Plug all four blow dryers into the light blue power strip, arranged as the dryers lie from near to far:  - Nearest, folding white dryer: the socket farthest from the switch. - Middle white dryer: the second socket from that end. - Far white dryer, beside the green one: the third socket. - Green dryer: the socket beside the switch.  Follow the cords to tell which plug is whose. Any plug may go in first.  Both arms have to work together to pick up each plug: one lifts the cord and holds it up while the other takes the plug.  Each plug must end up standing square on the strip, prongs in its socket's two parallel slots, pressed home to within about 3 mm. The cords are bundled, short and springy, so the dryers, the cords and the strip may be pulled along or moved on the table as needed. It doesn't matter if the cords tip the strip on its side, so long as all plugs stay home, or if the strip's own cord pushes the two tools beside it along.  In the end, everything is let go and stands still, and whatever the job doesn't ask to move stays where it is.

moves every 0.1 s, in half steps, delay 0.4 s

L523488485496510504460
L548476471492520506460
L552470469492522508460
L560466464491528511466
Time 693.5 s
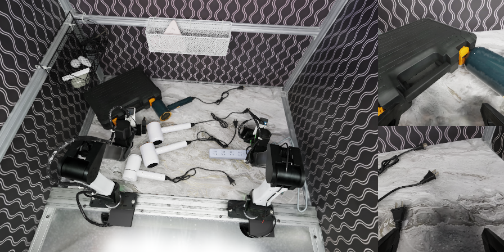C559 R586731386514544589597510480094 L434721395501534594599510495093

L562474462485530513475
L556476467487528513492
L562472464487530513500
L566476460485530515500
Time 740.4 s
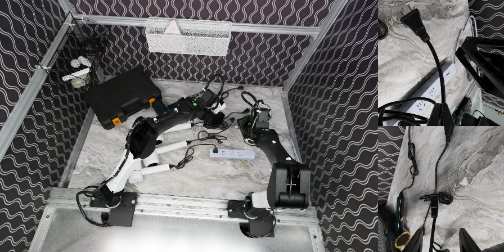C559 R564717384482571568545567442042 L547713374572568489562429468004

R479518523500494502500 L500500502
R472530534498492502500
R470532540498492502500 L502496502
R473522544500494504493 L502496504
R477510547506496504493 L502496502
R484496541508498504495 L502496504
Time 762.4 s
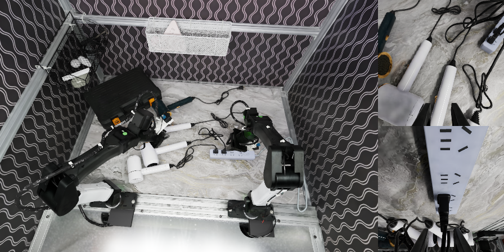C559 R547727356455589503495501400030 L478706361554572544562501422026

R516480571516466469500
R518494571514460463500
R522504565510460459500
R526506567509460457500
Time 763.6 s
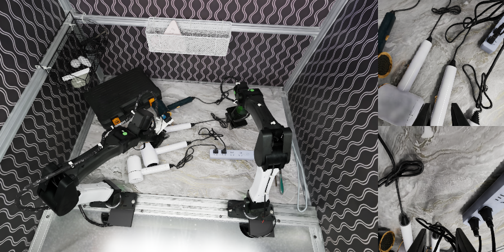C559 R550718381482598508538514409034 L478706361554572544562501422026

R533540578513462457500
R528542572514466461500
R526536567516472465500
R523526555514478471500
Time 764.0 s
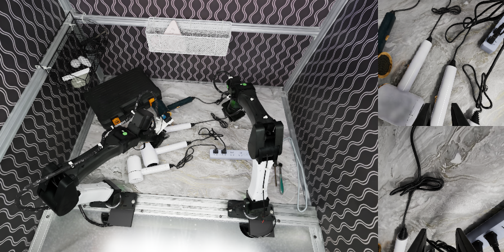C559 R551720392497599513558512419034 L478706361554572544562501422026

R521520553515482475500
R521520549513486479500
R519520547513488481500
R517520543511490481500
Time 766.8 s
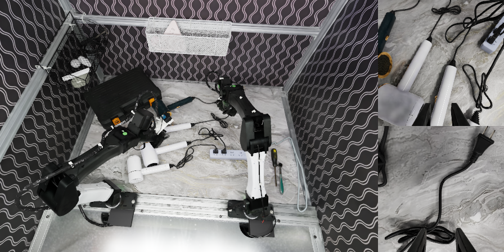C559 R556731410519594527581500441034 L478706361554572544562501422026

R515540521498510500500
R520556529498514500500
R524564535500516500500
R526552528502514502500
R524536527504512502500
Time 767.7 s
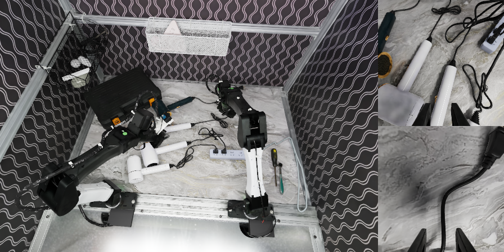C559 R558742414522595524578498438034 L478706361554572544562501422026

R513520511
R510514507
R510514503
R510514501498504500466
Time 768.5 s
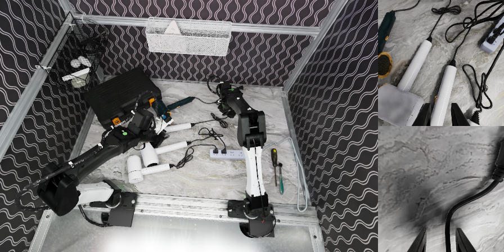C559 R560746417522594526577500437024 L478706361554572544562501422026

R510514495
R510500495
R510486495
R510486495
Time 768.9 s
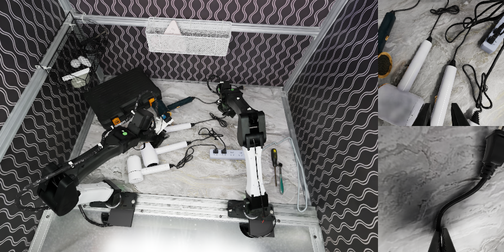C559 R560746418522594527577500436004 L478706361554572544562501422026

R508488496
R506492496
R506492496
R506492496
R506492498
R506492498
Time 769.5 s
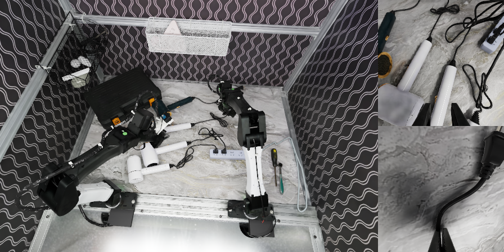C559 R560746417522594526577500436004 L478706361554572544562501422026

R506492498
R506492498
R506492498
R506492498
R504494498
R502496498
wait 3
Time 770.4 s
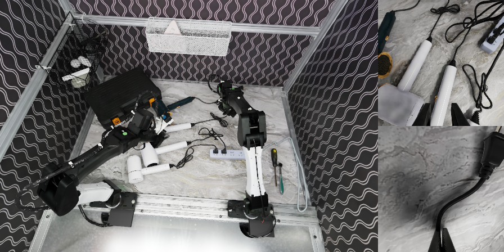C559 R560745417522594525577499436004 L478706361554572544562501422026

R495486488500504502497
R490472475500506502497
R481470455500508500497
R478464437500510500497
R465462426504512500497
R457464424508514502497
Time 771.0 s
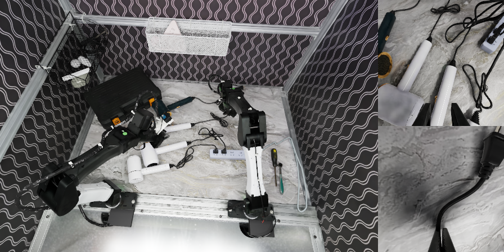C559 R561745417522594525576499435004 L478706361554572544562501422026

R467470450510512501497
R465480452510512503497
R463488444508514504497
R467492450506510504497
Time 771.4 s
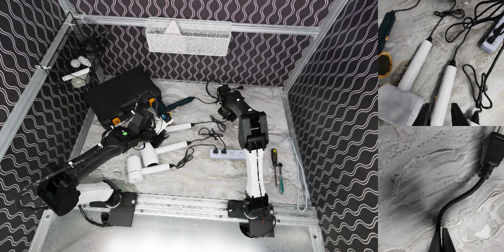C559 R559744406525595520572496431004 L478706361554572544562501422026

R463490450506508504497
R463492452508508506497
R467500448506508506497
R467502454506508506497
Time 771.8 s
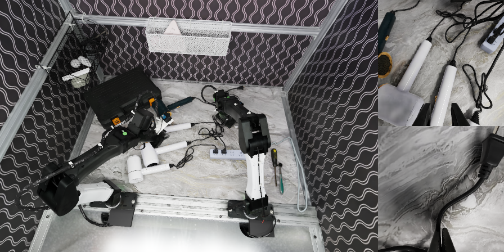C559 R555743397527594519567496426004 L478706361554572544562501422026

R472506466506506506497
R474510470506506506497
R479504479506504504527
R481502483502500506527
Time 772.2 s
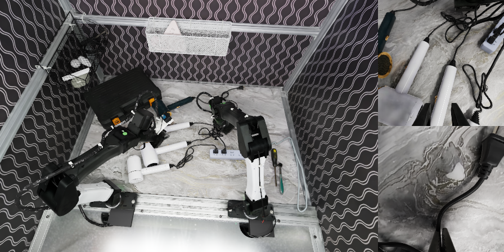C559 R552745389528594518563496423004 L478706361554572544562501422026

R481502485500498506519
R483502487500498506500
R485502487500498506500
R485502487500496506500
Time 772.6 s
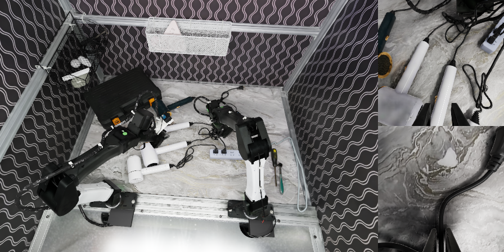C559 R550746386530593520560498420020 L478706361554572544562501422026

R479474483498496506500
R475446479498496506500
R474422474498498508500
R476402473501500512500
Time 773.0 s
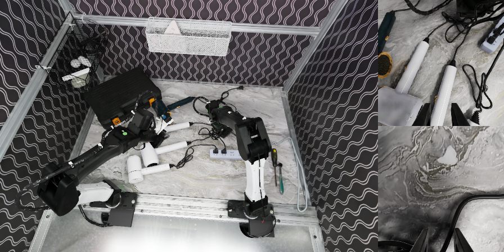C559 R550746386530593520560498420030 L478706361554572544562501422026

R496404464497508518512
R515416455493514522512
R537434444488522531507
R552444439486526537500
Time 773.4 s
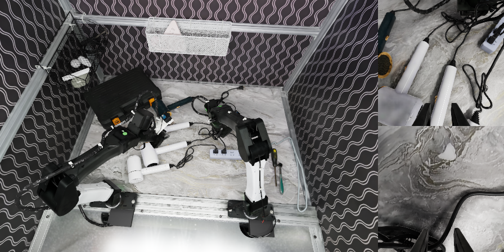C559 R548741385529594520560499420030 L478706361554572544562501422026

R556452432484528541500
R552460425483528543500
R544464425481526545500
R542464425483526547500
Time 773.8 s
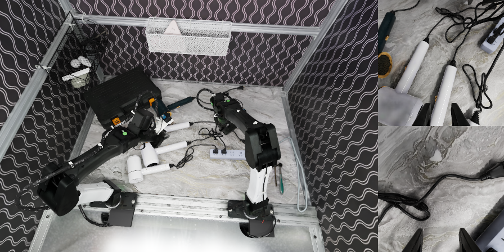C559 R551728381520596518553505416042 L478706361554572544562501422026

R542462425483524549500
R539460423483522549500
R535458424485522549500
R530458428487520549500
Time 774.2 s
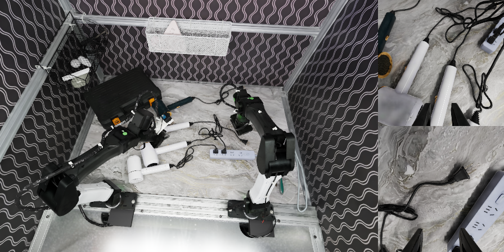C559 R563721374505599511535509407042 L478706361554572544562501422026

R509464445490510539500
R503464454494508536500
R500462462496506532500
R506462464498508532500
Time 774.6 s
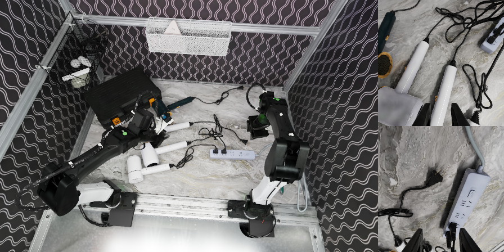C559 R575716366485599505514507401042 L478706361554572544562501422026

R504466470498506526500
R496472472497504524500
R493476476499502522500
R491480479499502520500
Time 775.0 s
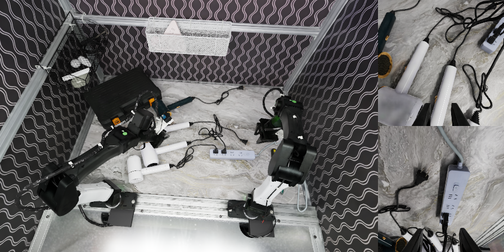C559 R580713360472596503504504400042 L478706361554572544562501422026

R493480480497502518500
R493480482497502518500
R489484487499500516500
R489488485497500516500
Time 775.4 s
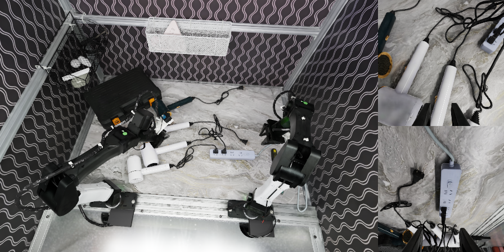C559 R583710357465594504498503400042 L478706361554572544562501422026

R491490485497502516500
R489490487499500516500
R487490491499500514500
R482492493499498512500
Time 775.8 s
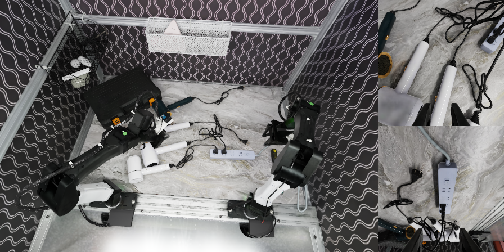C559 R585708355462592504495503400042 L478706361554572544562501422026

R482492495499498510500
R482494495501498510500
R484494495501498510500
R484494495501498510500
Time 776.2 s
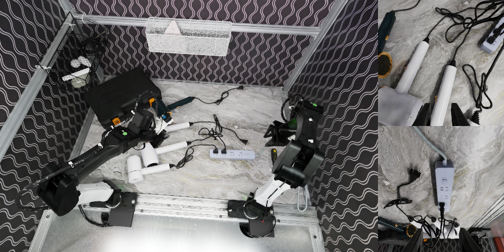C559 R586707354459591504494502400042 L478706361554572544562501422026

R484494495501498510500
R482494495501498510500
R484494495501498510500
R484494495501498510500
R484494495501498510500
R484494495499498510500
R484494495499498510500
R486496495498498508500
R488496497500498506500
R488496497500498506500
R488496497500498506500
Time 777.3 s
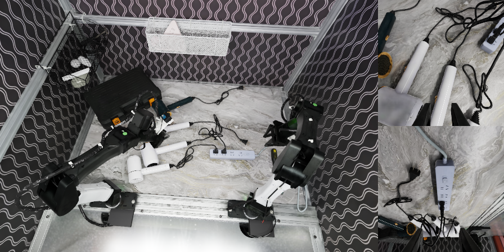C559 R585707354458591504494502400042 L478706361554572544562501422026

R490496497500498506500
R490496497500498506500
R490496497500498506500
R488496497500498506500
R488496497
R490496497
R492496496
R492496496
R492498496
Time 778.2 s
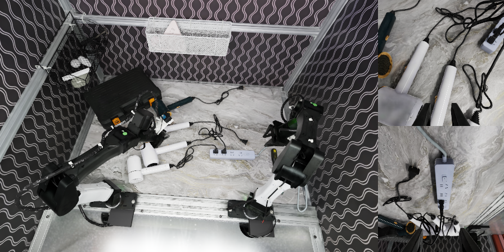C559 R585707354457590504494502400042 L478706361554572544562501422026

R492498496
R492498496
R492498496
R492498496
R494498496
R496498496
R496498496
R498500496
hold
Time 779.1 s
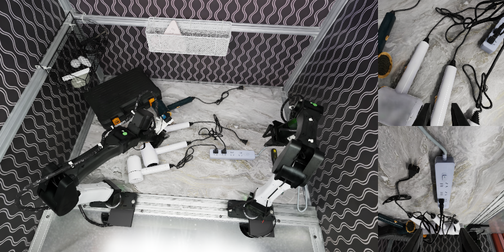C559 R584707354456590504495502400042 L478706361554572544562501422026

L529508510500504500500
L555518519498506502500
L578522529500508502500
L564508526502506498500
L566496530506504496500
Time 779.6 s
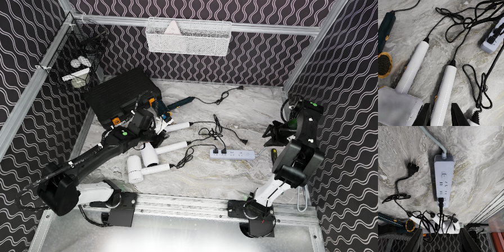C559 R584706354455589504495502400042 L478706361554572544562501422026

L572492534506504494500
L590498537504506496500
L568500528504504496500
L566498528502504498500
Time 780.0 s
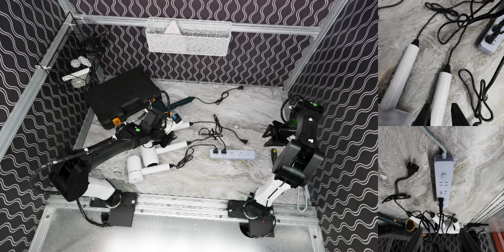C559 R584706354455589504495502400042 L487712363553576538558500419026

L570494530502504498500
L586496535502506498500
L563502520
L559506518498504500500
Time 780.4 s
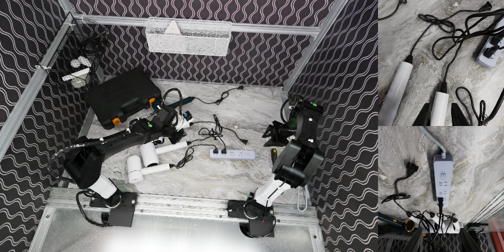C559 R584707353455589504495502400042 L498713367554576536555501416026

L565504522498504502500
L584502529498506502500
L561508516496506502500
L555516513494506504500
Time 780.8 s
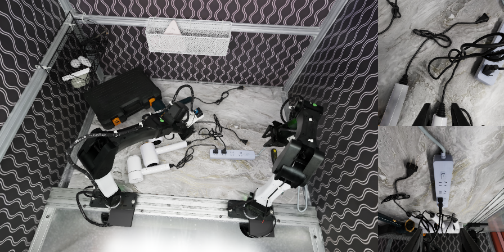C559 R584707353455589504495502400042 L509713372556575535552502414026

L557520515494506506500
L575520519494508506500
L579534515494510506500
L573546514492510508500
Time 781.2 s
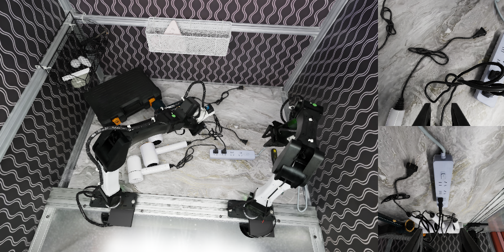C559 R584707353455589504495502400042 L521712377558574534549502413026

L567554514492510508500
L563562514494510508500
L557564509494510508500
L548560503494510506500
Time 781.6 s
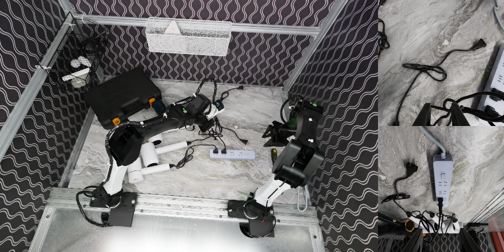C559 R584707353455589504495502400042 L533713382559574532546502411026

L542552499494508506500
L526540492494508506500
L521534491494508504500
L519534491494506504500
